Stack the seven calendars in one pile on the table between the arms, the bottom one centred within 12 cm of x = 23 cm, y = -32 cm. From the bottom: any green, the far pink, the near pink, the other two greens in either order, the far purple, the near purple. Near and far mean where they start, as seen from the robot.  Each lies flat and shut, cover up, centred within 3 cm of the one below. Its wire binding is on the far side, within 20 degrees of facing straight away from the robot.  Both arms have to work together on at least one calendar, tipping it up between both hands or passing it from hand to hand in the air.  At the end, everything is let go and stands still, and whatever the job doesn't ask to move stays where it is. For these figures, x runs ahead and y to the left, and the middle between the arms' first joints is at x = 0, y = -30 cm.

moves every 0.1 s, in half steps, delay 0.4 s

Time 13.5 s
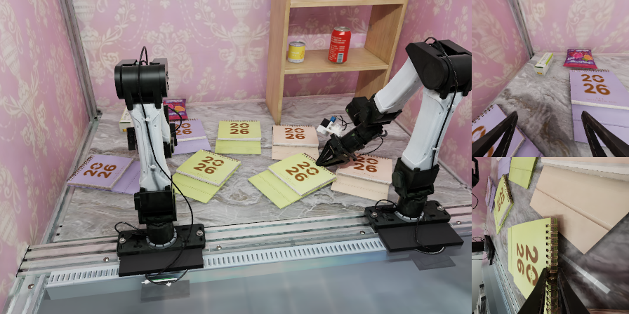C534 R562660480429570504564563544017 L432645500461534586592510538095

R502502510
R502502510
R502502510
R502502510
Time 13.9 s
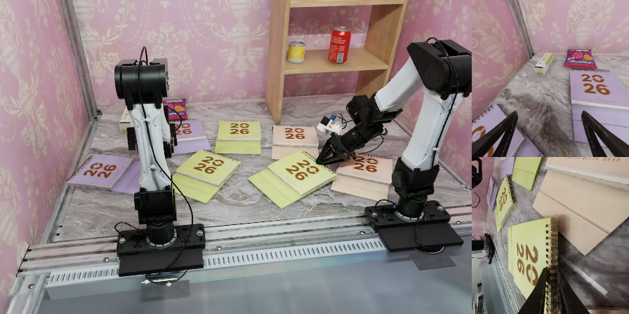C534 R562659481428570505563562546017 L432645500461534586592510538095

R502502510
R501502508
R501502508
R501502506
R502502505
R502502504
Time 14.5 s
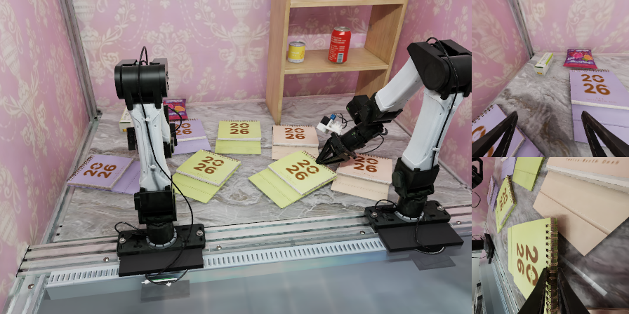C534 R562659481428569505563562547017 L432645500461534586592510538095

R501502502
R502504499
R502504499
hold
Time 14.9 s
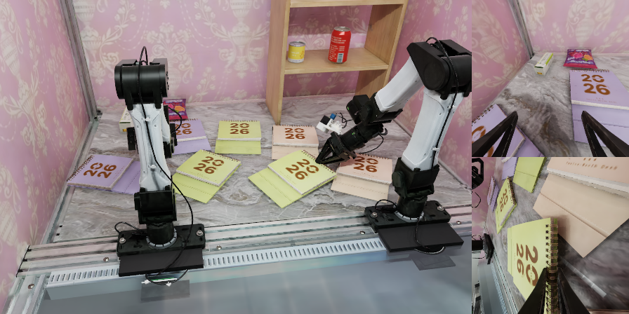C534 R562659482428569506563561548017 L432645500461534586592510538095

hold
hold
hold
hold
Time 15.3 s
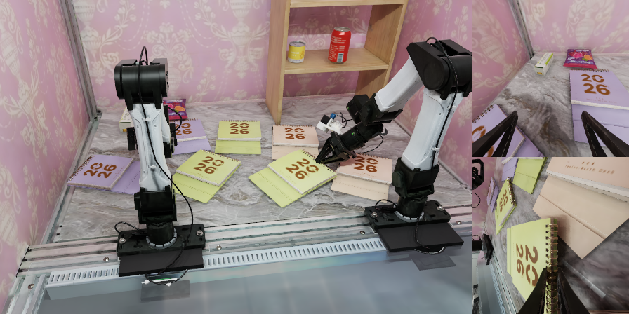C534 R562659482428569507563561548017 L432645500461534586592510538095

R501470497 L516496497496510495500
R501440497 L530492493490518493500
R498442496 L528490494490518493500
R485424496503488501490 L539484494490524491494
R474420485500478500490 L549492492484530489494
R469424479499476503490 L549494492484528489500
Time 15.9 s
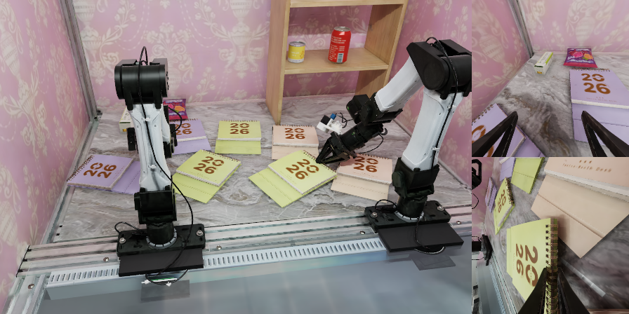C534 R563659482430571507565560547017 L432646500462535585592510537095

R455426472502466504490 L556486493482534488495
R445434459498458505490 L564484492479540487495
R434438455495450504490 L572482490476544484494
R429442453495446504490 L579480485475548483500
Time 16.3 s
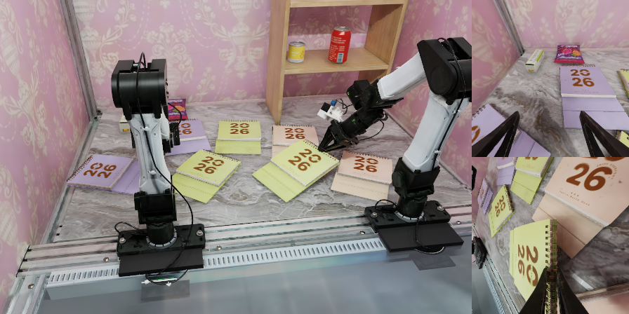C534 R564650488436575513569550553016 L437643498473541587596507526089

R429450448493446503490 L582488482472550482494
R431454443490446502490 L584490476470550482500
R434456439492446501490 L585488474472550482494
R435458437492446501490 L584484472472550482500
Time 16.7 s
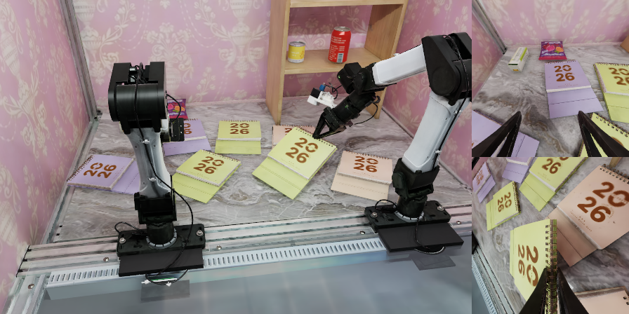C534 R559642492440579512562536570015 L445640498491549587600502510083

R436460434492446501490 L586480471474552481494
R438464433491446500490 L586476471474552481500
R439466431491446500490 L586478471474552481494
R443470429491446500490 L587484468473552479500
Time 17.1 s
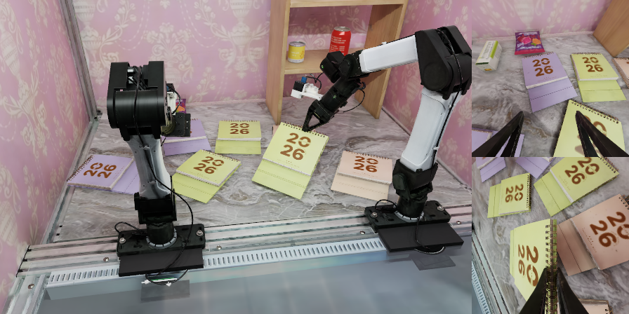C534 R550636493444583506545524586015 L456638496513560579599493488076

R445472426491446500490 L585488465471552480494
R447474425490446498490 L584486463471552480500
R449476424490446498490 L584480463473552479494
R450480421490446498490 L584476463472550477500
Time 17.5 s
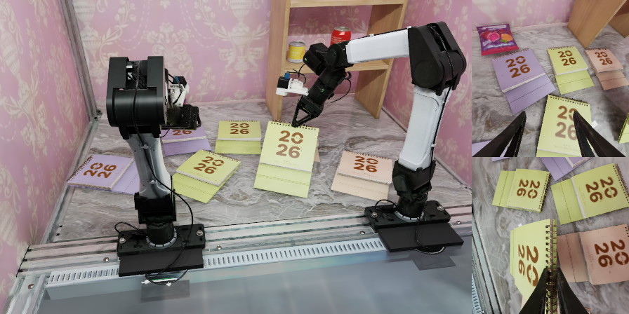C534 R542632491449586501523513596015 L466633494535565567593483468069

R459488417487452495490 L583476461472550477494
R469498415484456494490 L583474459472550477495
R478506416481462491490 L580474458472550477494
R485512417478466490490 L579472456472550475500
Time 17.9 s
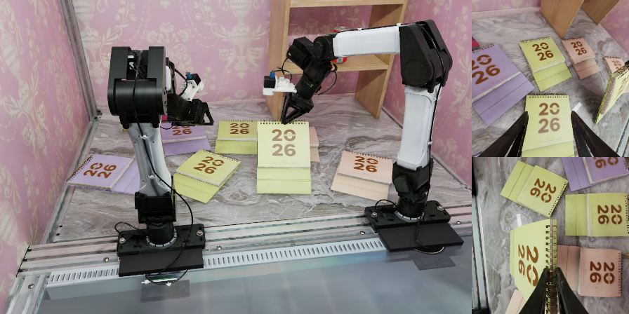C534 R534629490453588498503504600015 L476632492552569551584472452063

R495516419472476491490 L577470455470550476494
R505522421469482490490 L576470454470550476495
R511526425465488489490 L575468452469548474494
R511526425465488489490 L572466451469546474500
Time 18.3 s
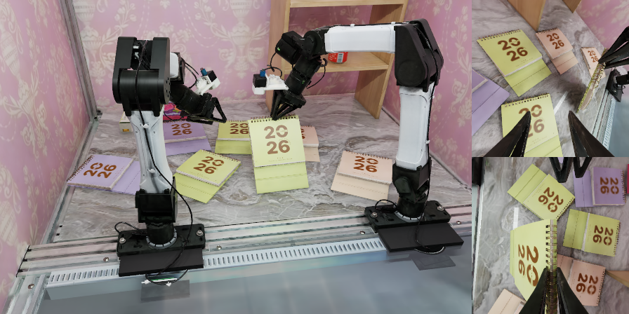C534 R526624488454589498481492598015 L488629490568568526566458438055

R511526425465488489490 L568466451469542474495
R513524425465488489490 L560464454470540476500
R514524428467490488490 L551466456473534479500
R517526429467492488490 L543468459474528481500
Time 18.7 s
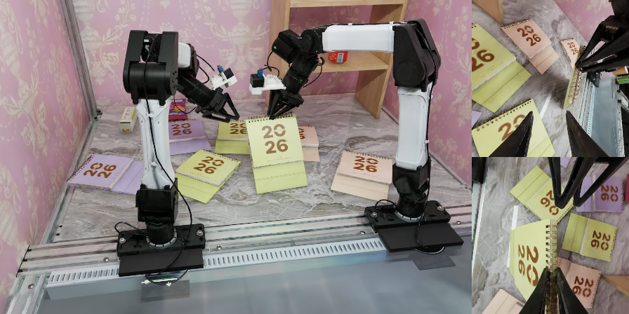C534 R525624488454589498477490597015 L498626489576565505549448430049

R518522437469494490490 L530484450478518484500
R518506457475498493490 L521496449481510487500
R513492475484502498490 L515502454484504489500
R504484485489504505490 L511502460488502492495
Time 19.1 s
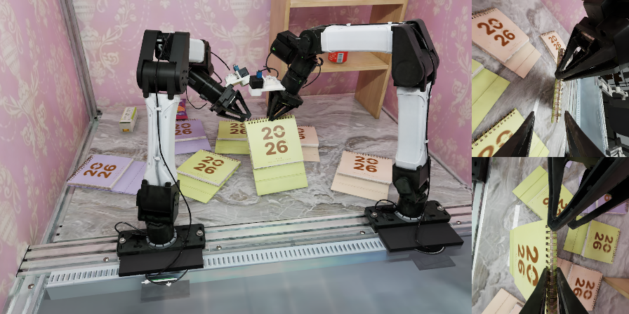C534 R524625485455589495474493596016 L508624486579558481529438427044

R494478496495504509490 L513492470496500491495
R492478501499504512490 L514486472498500490500
R491480504500504509490 L512480477498498490500
R493482505501504508490 L513478479498498490500
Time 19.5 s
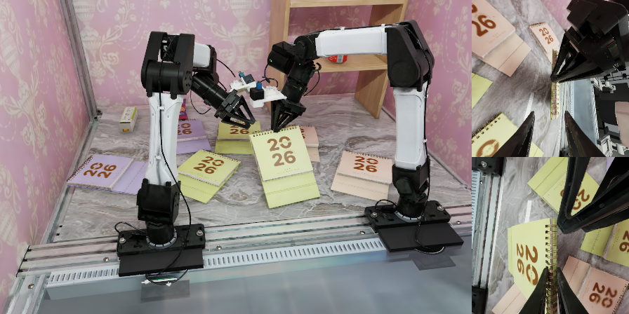C534 R527630479463592484471505596016 L510626481579555472523432430044

R494484507505504507490 L513480479496498491500
R495484509505502507490 L511482475496498491500
R497486508504502505490 L511484475496498491500
R497490508504502505490 L509486476495500493500
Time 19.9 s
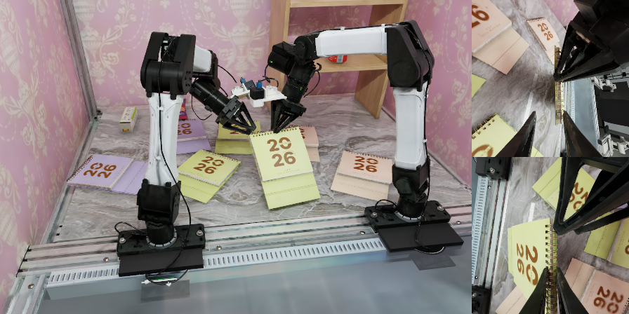C534 R527629477462590480470508595016 L511630478578555471522432430040

R495490509506502504490 L508488479491500495500
R495490509506502504490 L508488479492500497500
R493492510504502505490 L506488480490500498500
R493494510504500505490 L506490478491502500500
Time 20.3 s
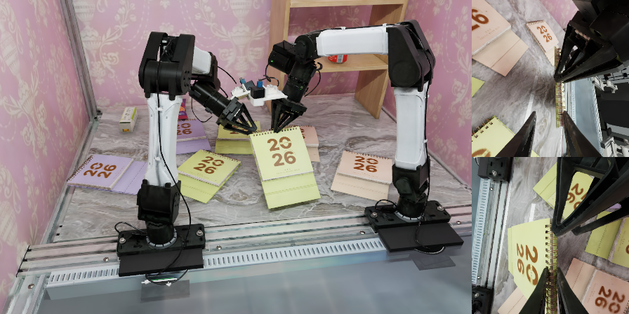C534 R527628476462590480471509595016 L512630477580554473521433429040

R492494508 L506492478491502500500
R492494508 L506492478491502500500
R492496508 L504492479491502500500
R491496510 L503494481491502500500
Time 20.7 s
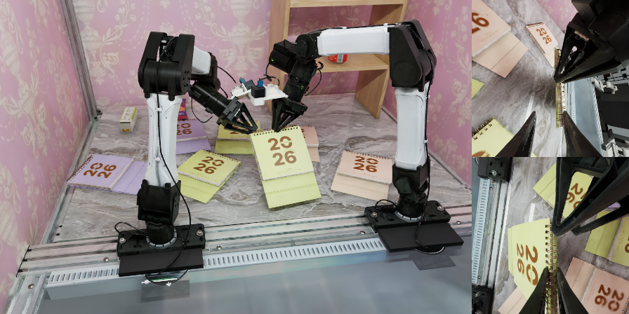C534 R528628476462590481472508595016 L512629477581553474521433429040

R491498510 L504496483491502500500
R492498512 L502496484491502500500
R496500506 L499498494
R510508489494500492490 L493496514505496498500
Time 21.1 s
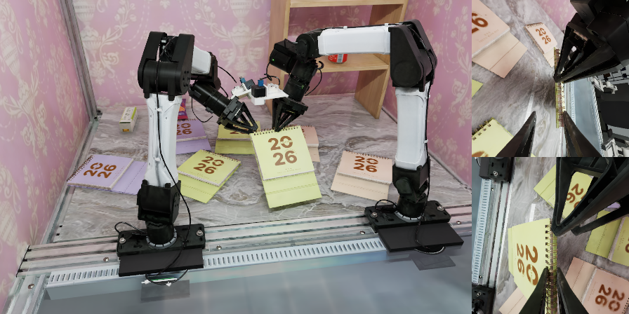C534 R528627476461590480471509595016 L512629477581553474521433429040

R518514477490498487490 L493496523509496496500
R518514477490498487490 L494496522509496496500
R517514479491498489490 L497496519509498496500
R513512485493498490490 L502496514509498496500
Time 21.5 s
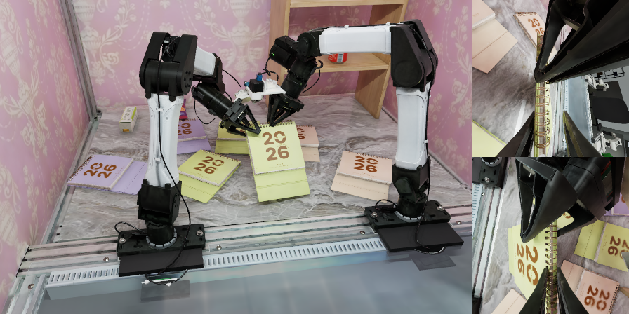C534 R524626481455588486472500596016 L514628471579551467520428434040

R509510492495500493490 L504496509507500497500
R505508496 L503496507
R500508500 L502496504
R498506501 L501496502
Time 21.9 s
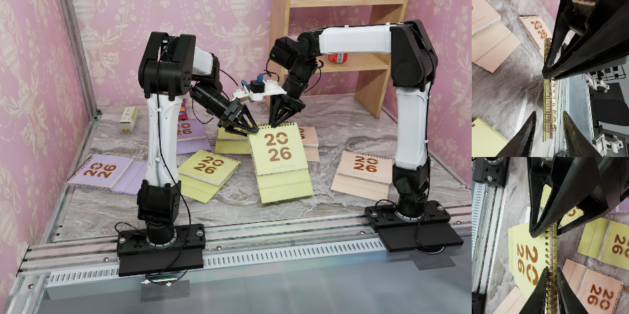C534 R526626479457589484472504596015 L513629473580552469520428433040

R498506501 L501496502
R498506501
R498506501
R498506501
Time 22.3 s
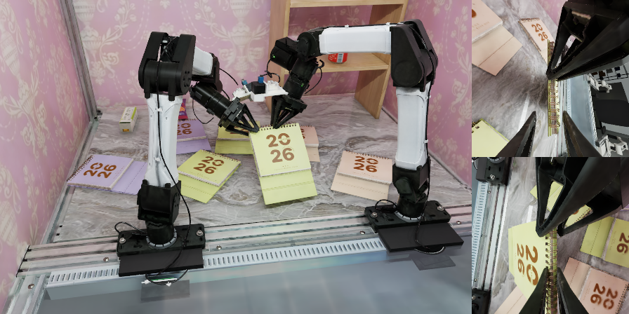C534 R527626478458589483472506596015 L513628474581551470520430432040

R499506503
hold
hold
hold
hold
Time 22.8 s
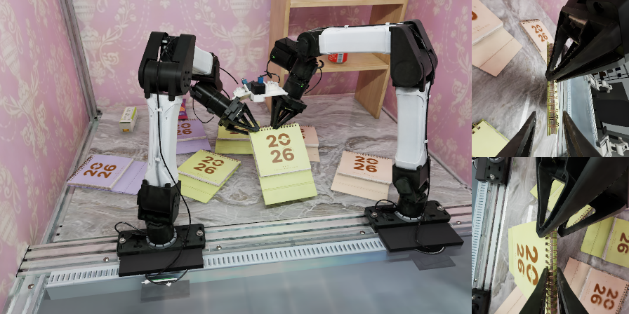C534 R527626478459589483472506596015 L513628474581551471520430431040

L499500498498500501487
L499500498498500501487
L499500498498500501493
hold
